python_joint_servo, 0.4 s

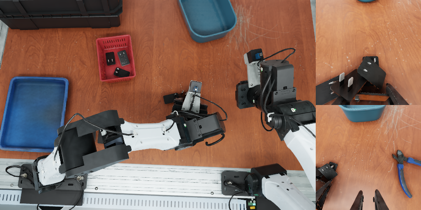R joints 12 60 41 -36 0 0, 273 -244 132, 56 12 -82, 21 -98 0, 18. L joints -72 123 74 -13 -42 -52, 250 -106 24, 74 -12 -66, -16 -99 0, 50. Camera 8 4 855, 26 -1 -96, 4 -100 2
right.servo_j([0.218, 1.042, 0.714, -0.625, 0.006, 0.001])
right.gripper.move(0.018)
left.servo_j([-1.255, 2.153, 1.295, -0.228, -0.734, -0.910])
left.gripper.move(0.050)

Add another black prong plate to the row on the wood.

right.gripper.move(0.019)
left.servo_j([-1.256, 2.055, 1.348, -0.379, -0.735, -0.913])
left.gripper.move(0.043)
